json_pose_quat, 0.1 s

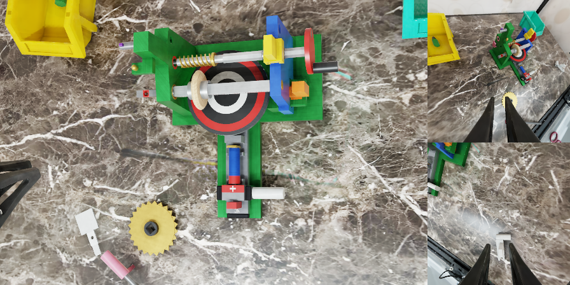R 257 -338 112, 24 35 -91, 42 -88 -23, 31. L 295 216 202, 50 -51 -71, -47 -84 27, 18. Camera 299 -189 692, 7 32 -95, 3 -95 -32
{"right": {"position": [0.257, -0.338, 0.112], "rotation": [0.150, -0.957, -0.193, -0.157], "gripper": 0.031}, "left": {"position": [0.295, 0.216, 0.202], "rotation": [0.215, 0.905, -0.182, 0.317], "gripper": 0.018}}

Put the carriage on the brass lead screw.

{"right": {"position": [0.221, -0.344, 0.103], "rotation": [0.171, -0.931, -0.233, -0.222]}, "left": {"rotation": [0.215, 0.906, -0.182, 0.317]}}
